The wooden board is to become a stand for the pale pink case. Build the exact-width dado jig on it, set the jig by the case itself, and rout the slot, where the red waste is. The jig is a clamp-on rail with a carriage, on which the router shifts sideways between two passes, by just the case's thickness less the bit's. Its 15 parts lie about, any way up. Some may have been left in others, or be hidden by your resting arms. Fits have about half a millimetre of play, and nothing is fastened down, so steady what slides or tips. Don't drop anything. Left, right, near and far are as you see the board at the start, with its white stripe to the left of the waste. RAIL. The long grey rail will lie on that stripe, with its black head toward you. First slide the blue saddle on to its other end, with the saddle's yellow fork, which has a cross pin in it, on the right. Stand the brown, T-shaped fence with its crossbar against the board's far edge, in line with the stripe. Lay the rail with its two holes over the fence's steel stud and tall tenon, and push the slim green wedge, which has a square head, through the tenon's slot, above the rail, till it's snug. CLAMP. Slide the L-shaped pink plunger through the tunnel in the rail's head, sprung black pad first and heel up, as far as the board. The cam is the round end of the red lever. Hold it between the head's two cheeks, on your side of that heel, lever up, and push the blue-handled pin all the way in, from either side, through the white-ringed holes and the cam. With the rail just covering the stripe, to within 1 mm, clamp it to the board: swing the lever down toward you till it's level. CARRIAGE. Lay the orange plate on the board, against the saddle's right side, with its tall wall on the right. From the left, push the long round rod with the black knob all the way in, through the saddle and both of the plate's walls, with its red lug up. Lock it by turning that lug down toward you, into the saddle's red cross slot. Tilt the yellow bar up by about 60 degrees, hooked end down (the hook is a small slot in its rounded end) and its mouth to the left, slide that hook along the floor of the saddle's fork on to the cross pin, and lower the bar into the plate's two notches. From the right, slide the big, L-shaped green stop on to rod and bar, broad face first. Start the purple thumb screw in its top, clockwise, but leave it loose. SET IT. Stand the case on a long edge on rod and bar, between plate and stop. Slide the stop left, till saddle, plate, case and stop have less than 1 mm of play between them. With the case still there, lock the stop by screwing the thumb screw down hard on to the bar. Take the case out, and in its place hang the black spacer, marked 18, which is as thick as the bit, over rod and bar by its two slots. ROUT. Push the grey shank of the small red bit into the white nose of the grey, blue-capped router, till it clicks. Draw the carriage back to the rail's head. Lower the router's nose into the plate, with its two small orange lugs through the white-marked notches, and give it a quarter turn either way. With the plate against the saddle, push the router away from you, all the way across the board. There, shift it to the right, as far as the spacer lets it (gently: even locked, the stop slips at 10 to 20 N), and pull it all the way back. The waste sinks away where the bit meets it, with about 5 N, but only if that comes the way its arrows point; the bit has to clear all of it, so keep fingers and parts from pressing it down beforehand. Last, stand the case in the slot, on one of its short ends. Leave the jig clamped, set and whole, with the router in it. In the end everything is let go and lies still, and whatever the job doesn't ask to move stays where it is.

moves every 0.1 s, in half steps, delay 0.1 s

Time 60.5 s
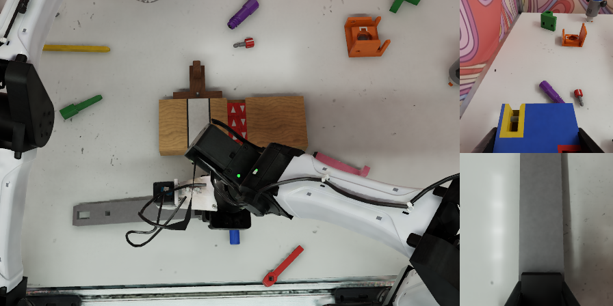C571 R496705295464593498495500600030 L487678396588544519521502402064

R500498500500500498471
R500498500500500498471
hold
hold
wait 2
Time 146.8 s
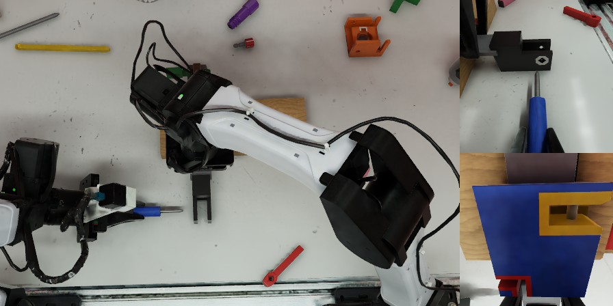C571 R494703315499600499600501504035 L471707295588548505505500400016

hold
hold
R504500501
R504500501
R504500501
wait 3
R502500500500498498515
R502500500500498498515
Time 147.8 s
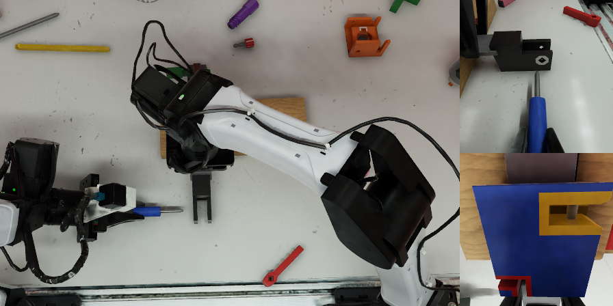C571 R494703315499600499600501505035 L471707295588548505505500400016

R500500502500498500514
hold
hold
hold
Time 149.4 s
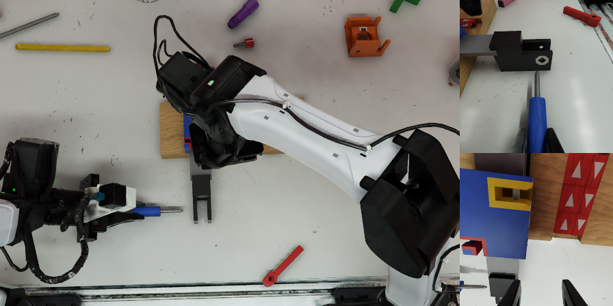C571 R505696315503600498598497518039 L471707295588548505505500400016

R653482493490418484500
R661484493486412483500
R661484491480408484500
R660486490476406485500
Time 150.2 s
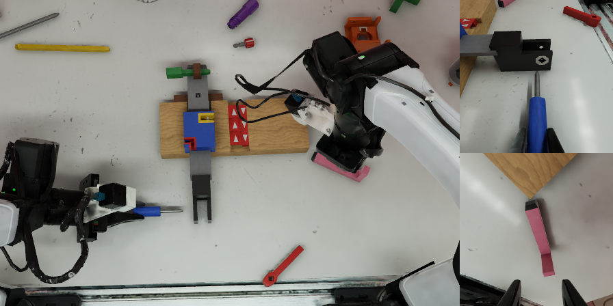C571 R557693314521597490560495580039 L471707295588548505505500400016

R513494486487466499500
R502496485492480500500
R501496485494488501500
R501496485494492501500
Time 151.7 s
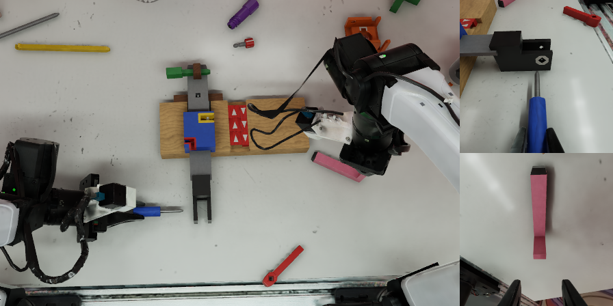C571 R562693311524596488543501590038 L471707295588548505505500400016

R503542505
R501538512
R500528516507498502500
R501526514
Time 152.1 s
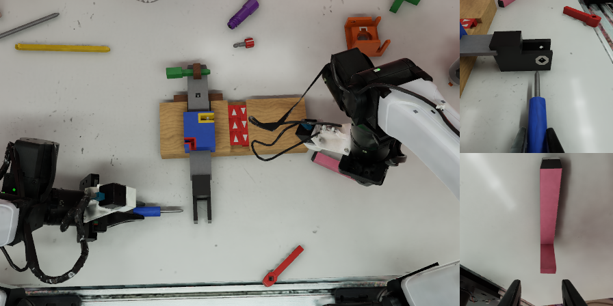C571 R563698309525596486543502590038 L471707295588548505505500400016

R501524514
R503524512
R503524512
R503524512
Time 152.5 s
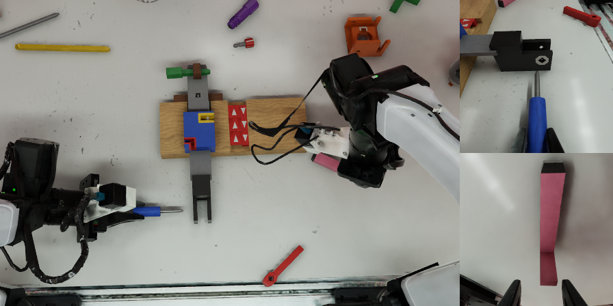C571 R563701309524596488542501591038 L471707295588548505505500400016

R505526511
R505522511
R504516509
R502512510
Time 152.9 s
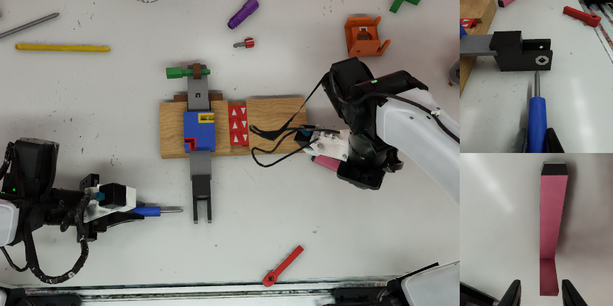C571 R563703309524596489542500591038 L471707295588548505505500400016

R502512510
R504512507
R504512507
R503510505
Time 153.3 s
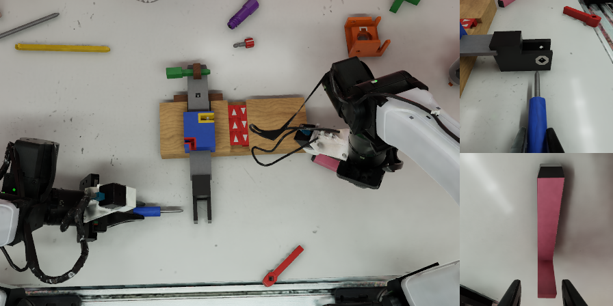C571 R564703310524597489542500591038 L471707295588548505505500400016

R501506504
hold
hold
hold
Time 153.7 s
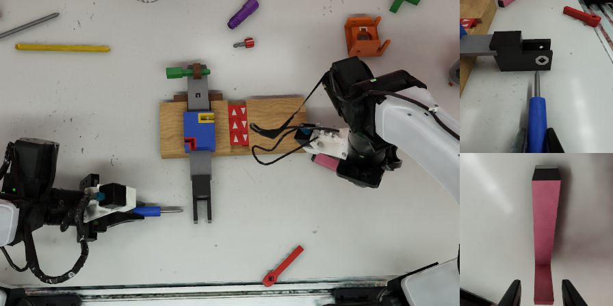C571 R564704310524597489542500591038 L471707295588548505505500400016

R500500500498502500462
R500500500500502500462
R500500500500500500484
R500498500500500498486
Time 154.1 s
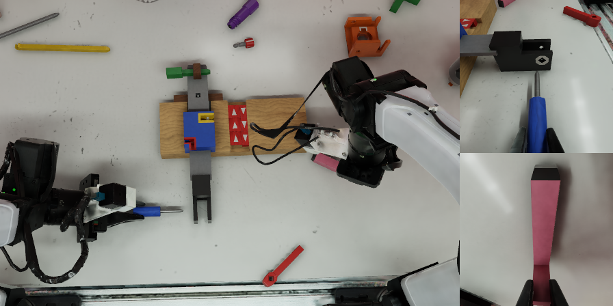C571 R564705310524596489542500591015 L471707295588548505505500400016

R500498500500500500486
R500498500500500500486
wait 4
R500488500
R500476500
R498468500
R499466502
R498468500
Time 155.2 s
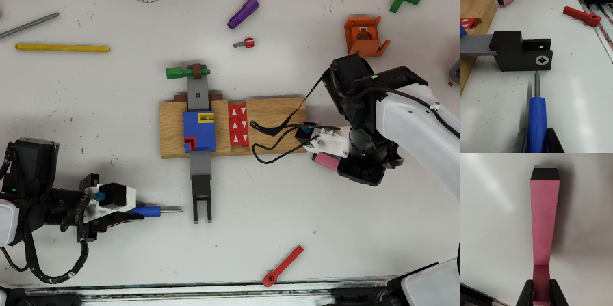C571 R564703310524596488542501591015 L471707295588548505505500400016

R496468499
R494468501
R495466503
R490450509509500502490
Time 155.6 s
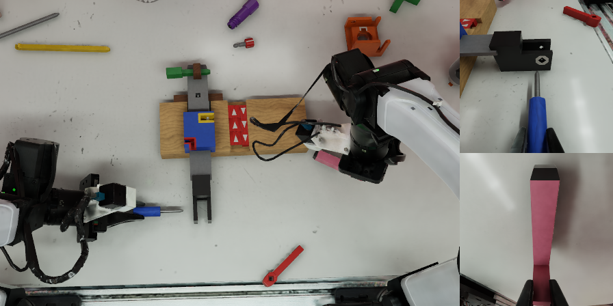C571 R564700310525596486542502591015 L471707295588548505505500400016

R484432512511502503490
R456402531523510511490
R433382545533520517490
R401386551540536527490
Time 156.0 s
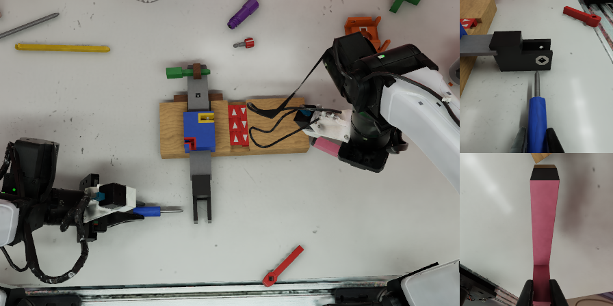C571 R560691315523597493543497590015 L471707295588548505505500400016

R381400546538548538490
R360438518526562549490
R345464499518572557490
R343488464501578555490
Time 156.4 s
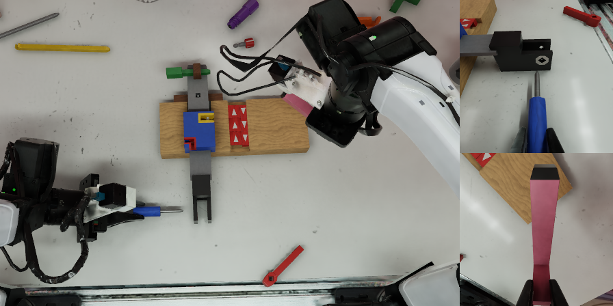C571 R543677322507599508560490579015 L471707295588548505505500400016

R342496442491580554490
R358502415477576541490
R371508396468572530490
R390514379463568515490
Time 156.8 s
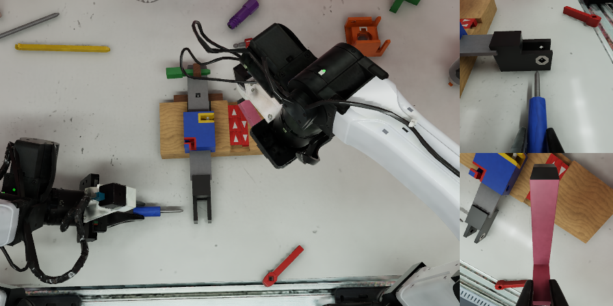C571 R521677311490599503582507556015 L471707295588548505505500400016

R404520367460566506490
R421540363461562493490
R433552362463558484490
R446564373468552479490
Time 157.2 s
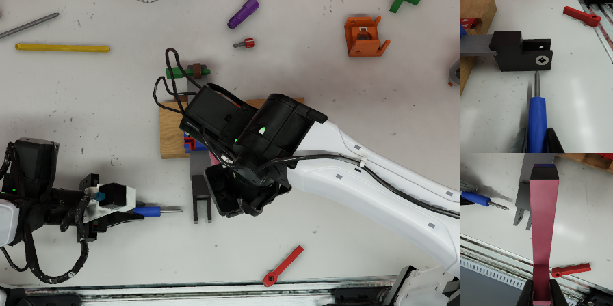C571 R506681290488599488593515533015 L471707295588548505505500400016

R449568385474548480490
R460560411484540483490
R465550432488532486490
R471542456494524491490
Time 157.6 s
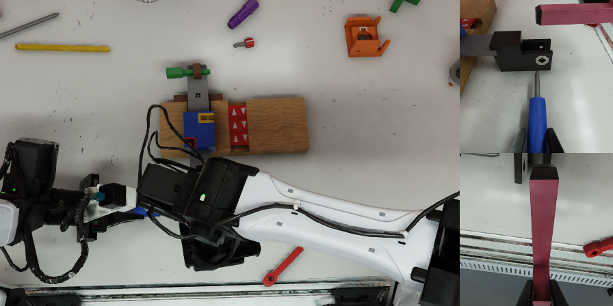C571 R501691272499597477599505515015 L471707295588548505505500400016

R474542469495518495490
R480544486497514497490
R484546500498510499490
R486534503500508500490
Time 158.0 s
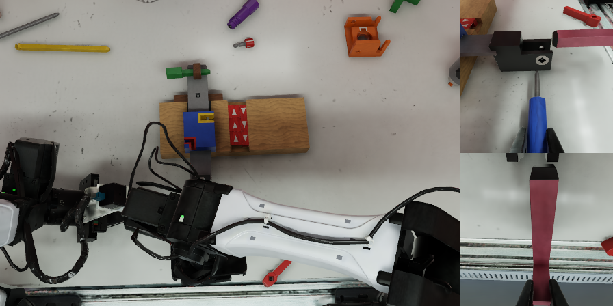C571 R498698268502597474600500507015 L471707295588548505505500400016

R490520502
R491508498
R494504499
R496504499
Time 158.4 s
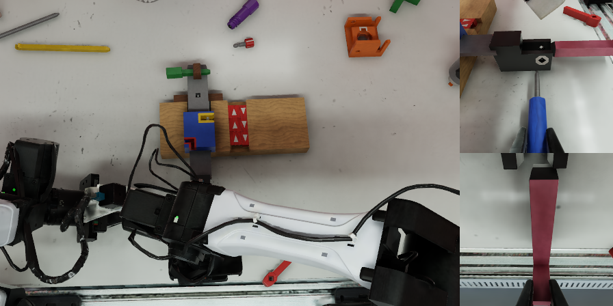C571 R498701268502596474600499506015 L471707295588548505505500400016

R496504499
R496504499
hold
hold
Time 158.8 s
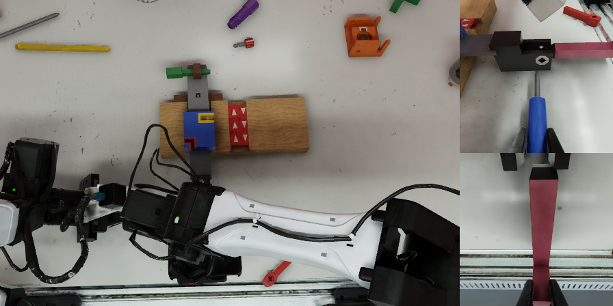C571 R497701268502596474600500504015 L471707295588548505505500400016

hold
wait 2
R499498496500496502490
R500498490500494502490
R500498490500494502490
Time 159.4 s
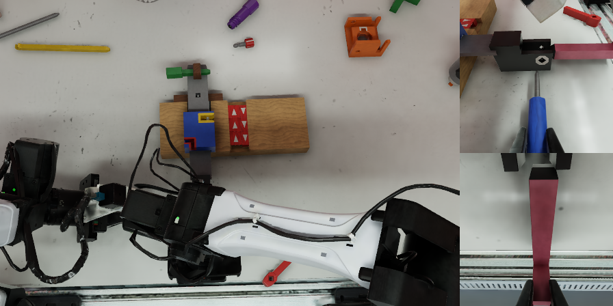C571 R497702268501596474600500504015 L471707295588548505505500400016

R500496492
R501496494
R501494496
R501494496
R501494496
R501494498
R501494498
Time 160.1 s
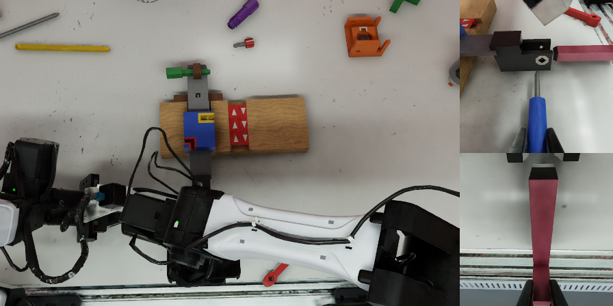C571 R497702267501597474600500505015 L471707295588548505505500400016

R502494500
R502494500
R502494500
R502496500
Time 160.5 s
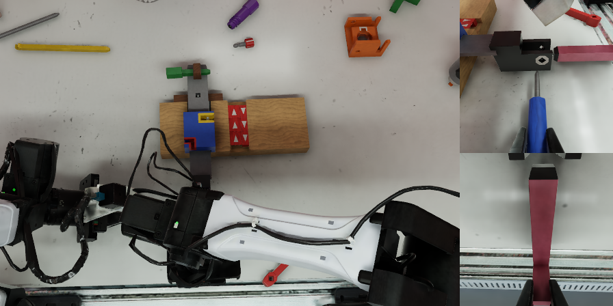C571 R497702267501597474600500506015 L471707295588548505505500400016

hold
hold
hold
hold
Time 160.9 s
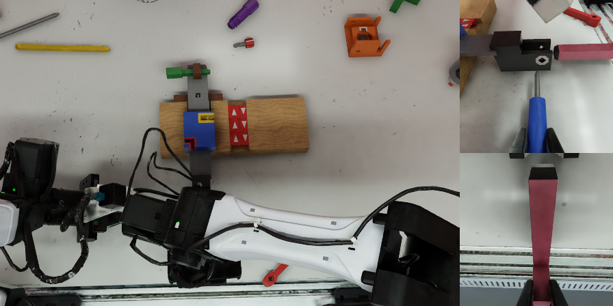C571 R497701267501597474600501506015 L471707295588548505505500400016

R499500506
R499500513500502498490
R499500513
R498500517
R495500520
R492500527
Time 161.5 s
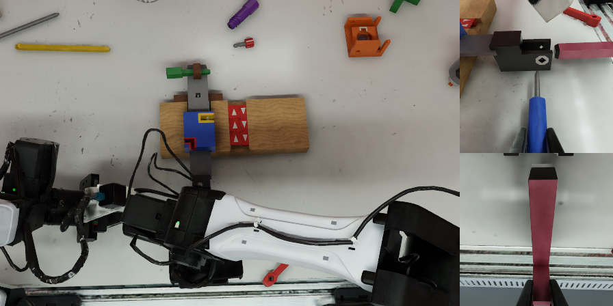C571 R498701267502596474600500507015 L471707295588548505505500400016

R493502529
R494504524
R494506518
R495508512
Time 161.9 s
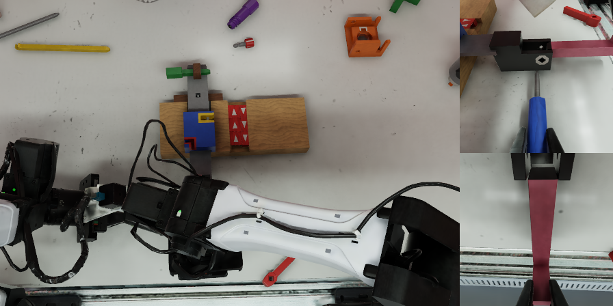C571 R497700269500596474600502507015 L471707295588548505505500400016

R496510509
R496512509
R496512509
R496510507
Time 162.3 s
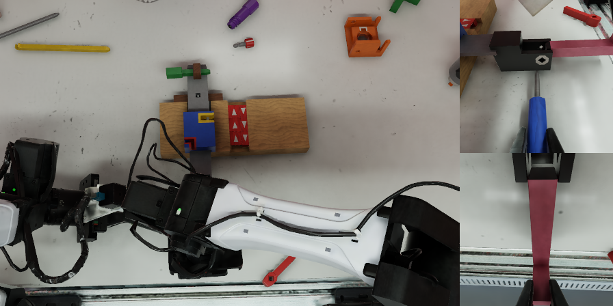C571 R497700270501596474600501507015 L471707295588548505505500400016

R497508505
R499504502
hold
hold
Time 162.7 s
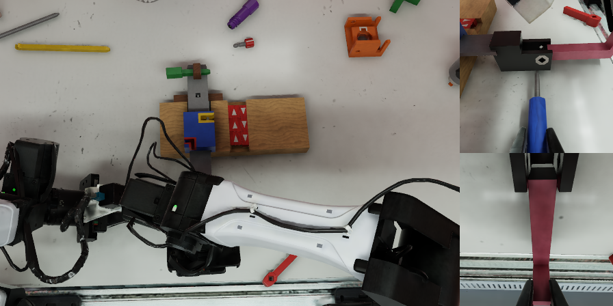C571 R497701271502596473600500506015 L471707295588548505505500400016

hold
R498500507
R497500513
R498500519
R499500521
R499500515
R501500514
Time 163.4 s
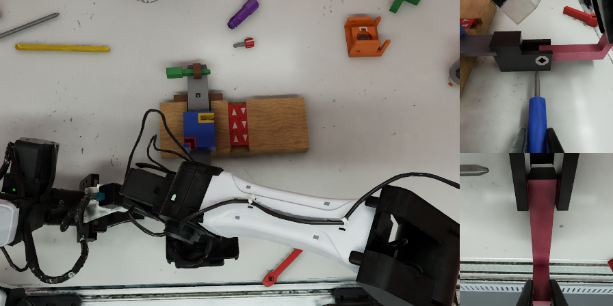C571 R496701274501596473600500505015 L471707295588548505505500400016

R501500514
R500500516
R501500514
R502500508
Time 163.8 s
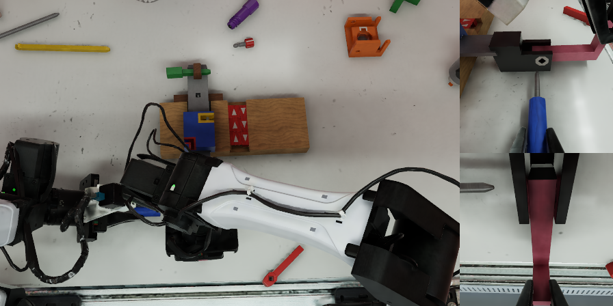C571 R496701276501596473600501505015 L471707295588548505505500400016

R503500503
hold
hold
R499500506504500499490
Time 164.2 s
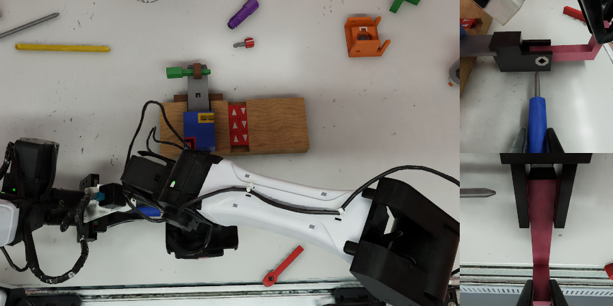C571 R496701277501596473600501506015 L471707295588548505505500400016

R499500511
R498500515
R498500519
R499500515
R499500515
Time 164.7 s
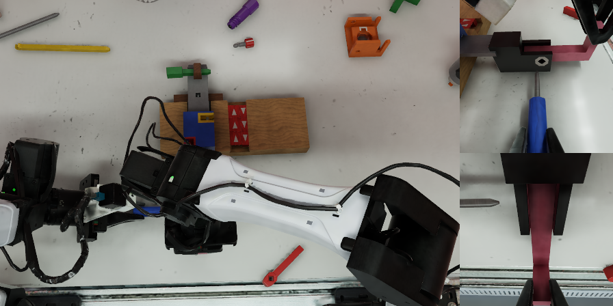C571 R496701279501596474600500505015 L471707295588548505505500400016

R500498516
R500498518
R499498515
R499498511
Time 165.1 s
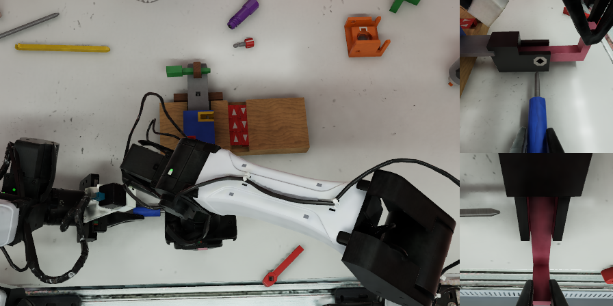C571 R496701280502596473600500505015 L471707295588548505505500400016

R499498504
R499498504
R499498504
R499498504
R499498504
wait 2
R499498511502502501490
R498498517
R497498523
